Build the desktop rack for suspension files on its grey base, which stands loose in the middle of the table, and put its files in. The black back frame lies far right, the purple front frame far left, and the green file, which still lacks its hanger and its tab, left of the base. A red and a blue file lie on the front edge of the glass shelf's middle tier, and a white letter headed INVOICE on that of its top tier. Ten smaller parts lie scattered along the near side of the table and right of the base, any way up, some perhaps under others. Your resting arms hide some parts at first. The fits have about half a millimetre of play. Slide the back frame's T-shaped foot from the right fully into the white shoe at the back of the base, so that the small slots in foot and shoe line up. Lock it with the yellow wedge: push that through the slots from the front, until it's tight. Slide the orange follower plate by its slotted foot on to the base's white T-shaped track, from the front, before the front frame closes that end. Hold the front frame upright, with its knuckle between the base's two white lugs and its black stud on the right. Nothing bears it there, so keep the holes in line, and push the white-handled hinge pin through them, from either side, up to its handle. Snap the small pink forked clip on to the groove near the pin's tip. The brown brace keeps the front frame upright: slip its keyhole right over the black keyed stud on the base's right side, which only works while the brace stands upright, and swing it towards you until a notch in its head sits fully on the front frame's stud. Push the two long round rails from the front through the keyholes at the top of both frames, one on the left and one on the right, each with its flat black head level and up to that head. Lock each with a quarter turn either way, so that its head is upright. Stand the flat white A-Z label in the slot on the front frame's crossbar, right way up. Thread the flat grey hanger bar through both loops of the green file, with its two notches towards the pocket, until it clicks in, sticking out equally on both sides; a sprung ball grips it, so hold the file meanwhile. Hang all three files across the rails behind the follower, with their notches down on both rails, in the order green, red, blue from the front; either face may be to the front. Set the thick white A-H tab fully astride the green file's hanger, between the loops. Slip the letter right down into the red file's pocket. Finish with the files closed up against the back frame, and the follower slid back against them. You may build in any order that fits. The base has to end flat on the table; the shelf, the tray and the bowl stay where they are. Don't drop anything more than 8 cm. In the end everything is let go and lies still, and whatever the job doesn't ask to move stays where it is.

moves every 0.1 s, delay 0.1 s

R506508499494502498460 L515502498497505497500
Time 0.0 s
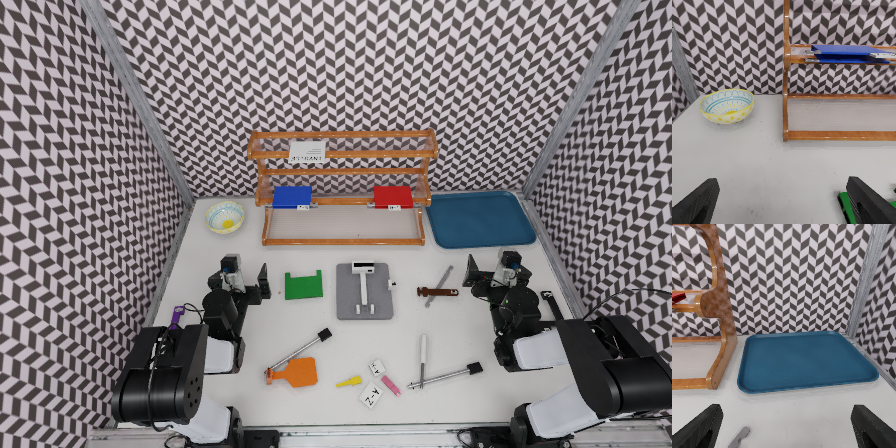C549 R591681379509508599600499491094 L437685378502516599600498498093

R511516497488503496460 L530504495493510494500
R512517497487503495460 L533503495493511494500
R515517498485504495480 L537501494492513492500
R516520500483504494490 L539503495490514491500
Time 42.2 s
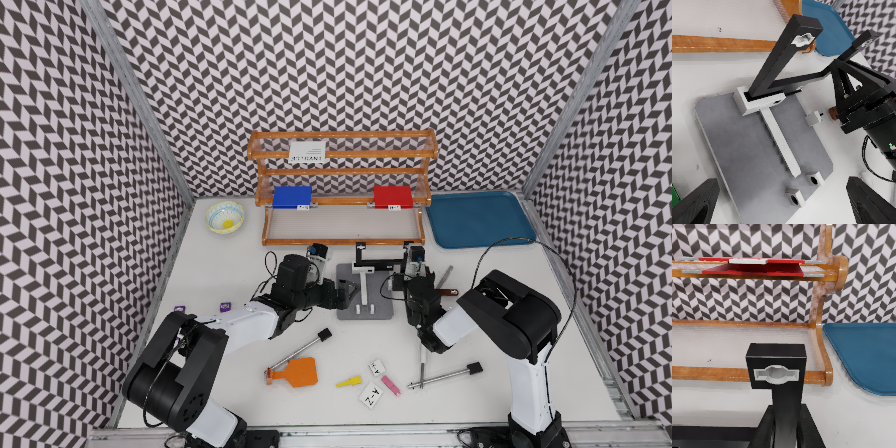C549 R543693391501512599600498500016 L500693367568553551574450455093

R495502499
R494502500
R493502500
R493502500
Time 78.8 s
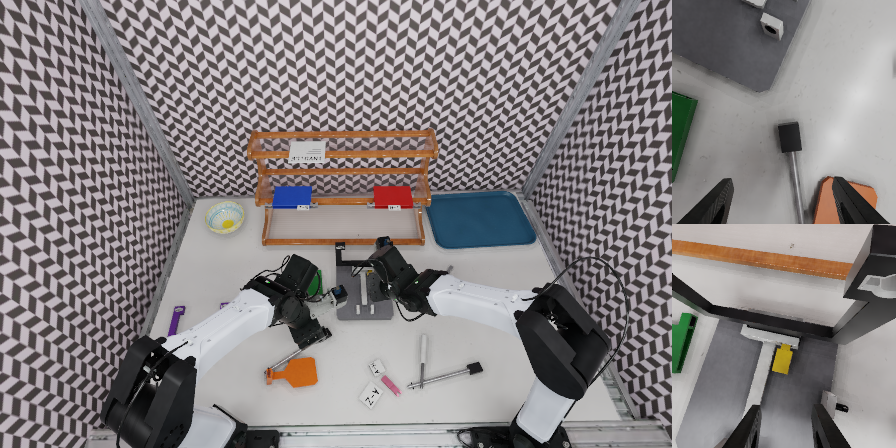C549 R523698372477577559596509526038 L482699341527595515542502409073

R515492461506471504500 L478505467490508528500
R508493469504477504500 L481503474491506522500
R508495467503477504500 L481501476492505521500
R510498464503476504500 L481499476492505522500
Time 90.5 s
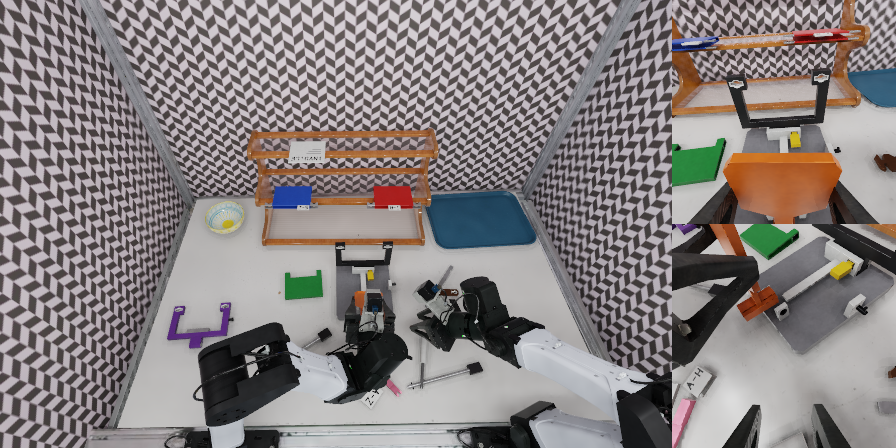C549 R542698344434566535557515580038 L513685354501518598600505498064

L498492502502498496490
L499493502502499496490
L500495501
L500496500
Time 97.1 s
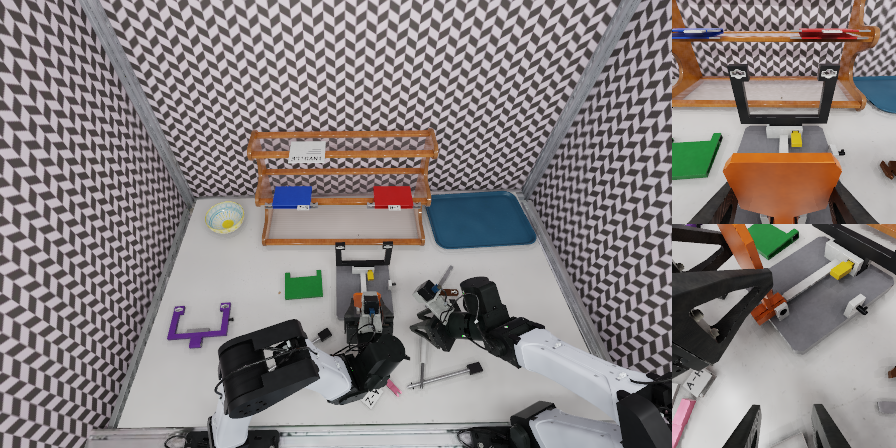C549 R542698344434566535557515581038 L513690356499516599600500501064

L501500503
L502500502
L502500501
L502500501
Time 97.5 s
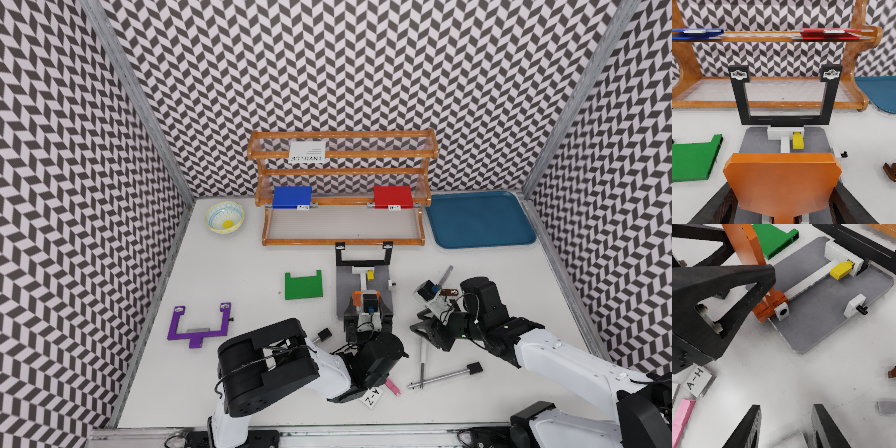C549 R542698344434566535557515581038 L513690356499516599600500501064

L502500501
L502500501
hold
L502500502
L502499503
L502498504
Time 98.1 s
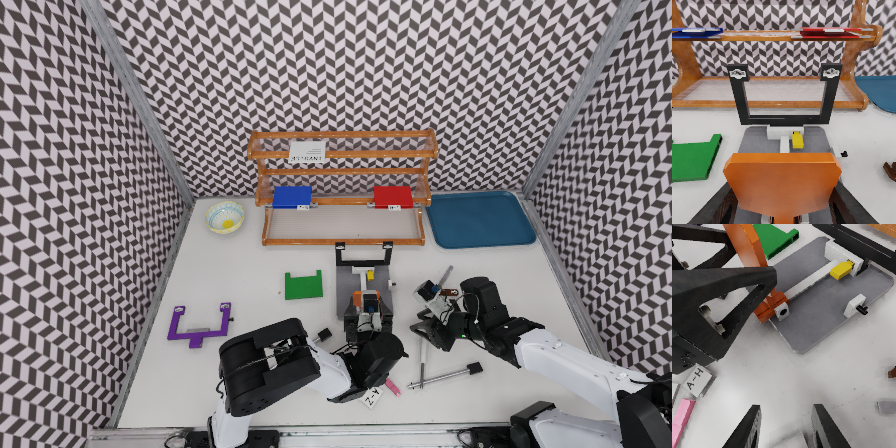C549 R542698344434566535557515581038 L513690357499516599600500501064

L502498504
L502499504
L501499504
L501499504
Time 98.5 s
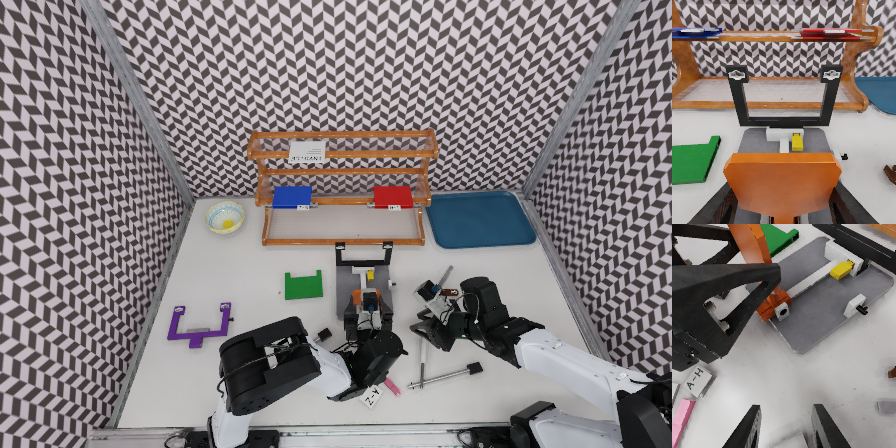C549 R542698344434566535557515581038 L513690358499516599600500501064

L501499504
L501499503
L501499502
L501499501
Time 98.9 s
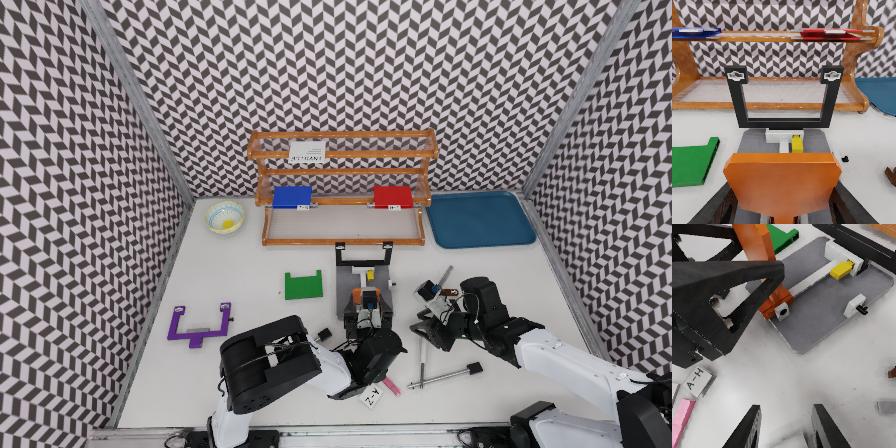C549 R542698344434566535557515581038 L513690358499516599600499501064

hold
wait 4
L502500505499501500490
L503500509
L503500512
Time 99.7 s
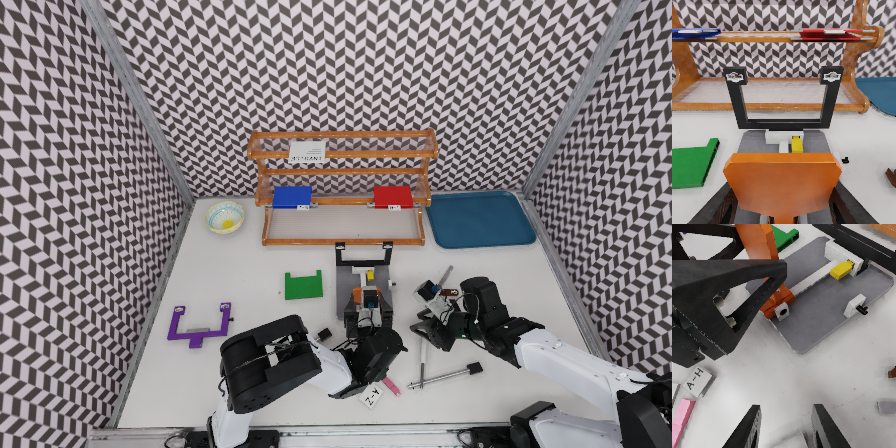C549 R542698344434566535557515581038 L513690359499516599600500501064

L503500512
L502499511
L502499509
L502499508
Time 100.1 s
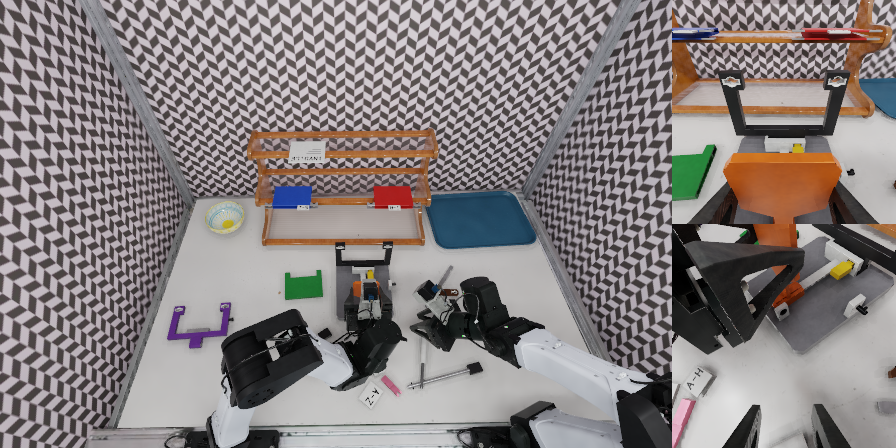C549 R542698344434566535557515581038 L513690363499517599600500501064

L502499507
L502499507
L501499506
L500499506501500499490
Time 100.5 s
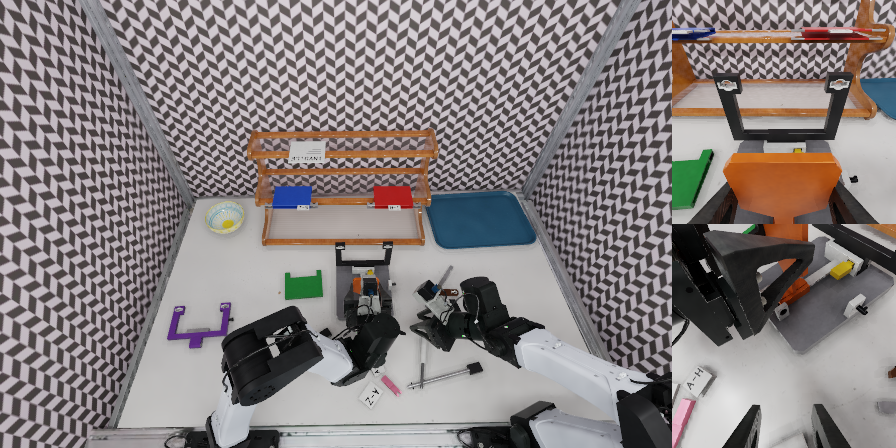C549 R542698344434566535557515581038 L513690366499517599600500501064

L500499504
L501499503
hold
hold
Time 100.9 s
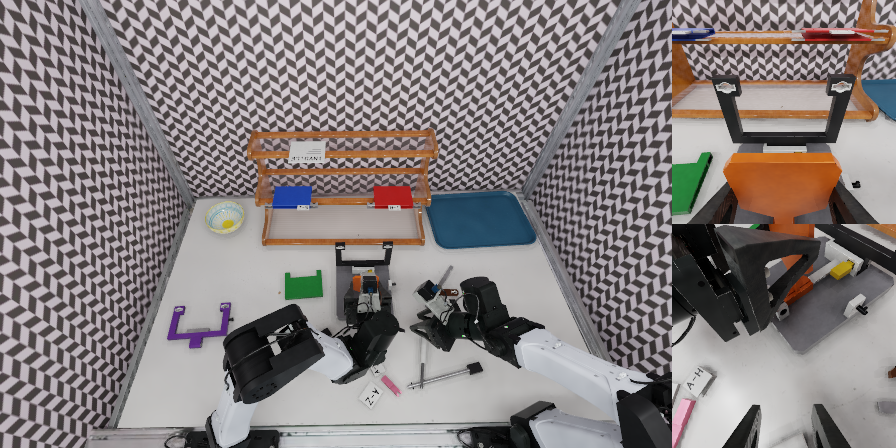C549 R542698344434566535557515581038 L513690367499517599600500501064

hold
hold
hold
R509503509499494494488 L500499500500500499527
R519505518498489488488 L500499500500500499527
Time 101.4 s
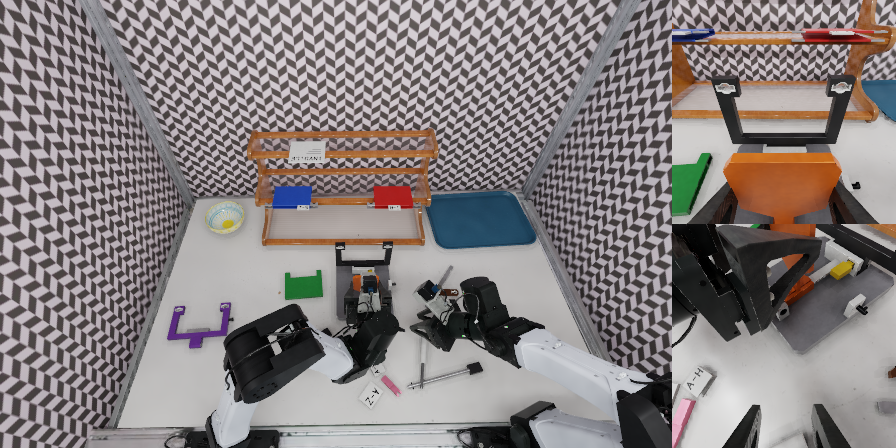C549 R542698344434567534556514581032 L513690367499516599600500501066

R526505526497485483494 L501499496500500500524
R528505525498481482500 L502500493
R528508518496478481500 L501500490
R529511513494477481500 L499500490
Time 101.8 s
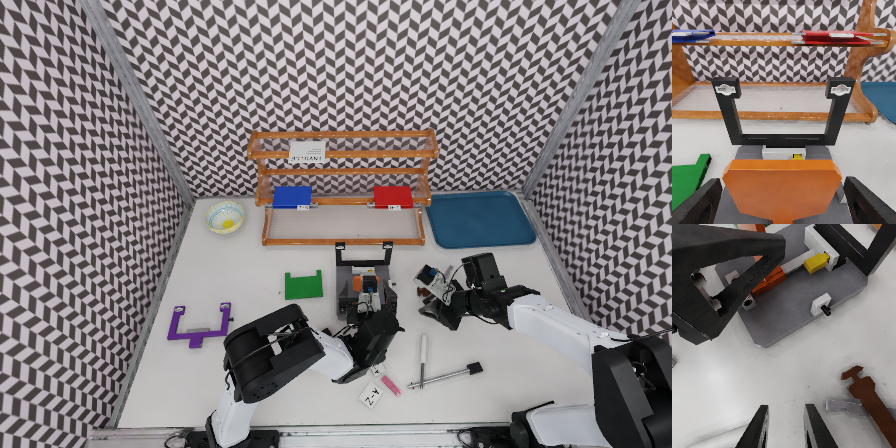C549 R549699355442576528550506587026 L513689367499516599600499501089

R531511512493477480500 L498499485
R533511512493477479500 L497498482
R525510503494483484500 L495499484
R525510500493485485500 L493498484
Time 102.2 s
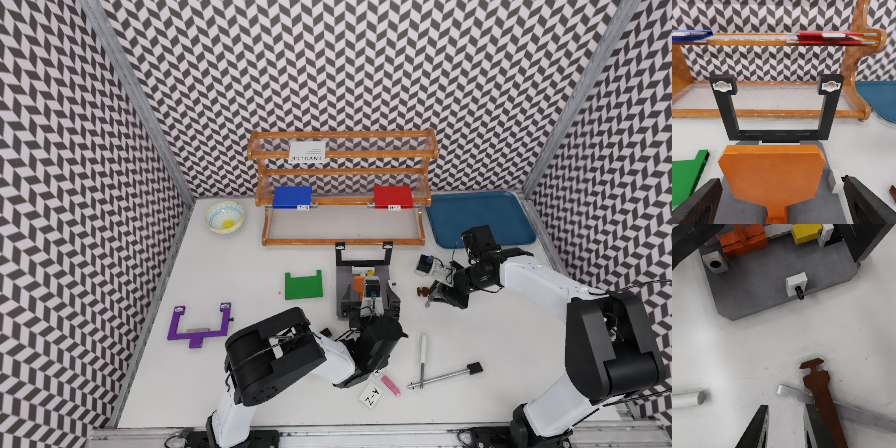C549 R556700365452586517532499595026 L515689364500516599600499500089

R524509498493487485500 L492498486
R525508505493488486500 L492497485
R520506502494491489500 L492498488
R519506498494492490500 L492498489
